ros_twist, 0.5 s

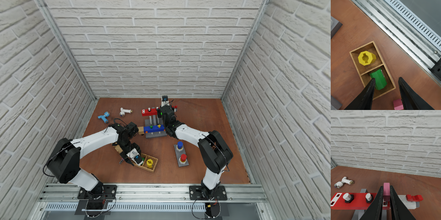R 457 -59 231, 97 14 -21, 15 -99 1, 11. L 146 100 87, -35 -36 -87, -71 71 0, 46. Camera -140 -73 889, 64 1 -77, 1 -100 0

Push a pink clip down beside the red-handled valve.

right_twist: {linear: {x: -0.001, y: -0.001, z: -0.014}, angular: {x: -0.01, y: 0.04, z: 0.00}}
right_gripper: {position: 0.000}
left_twist: {linear: {x: 0.000, y: 0.000, z: 0.000}, angular: {x: 0.00, y: 0.00, z: 0.00}}
left_gripper: {position: 0.047}
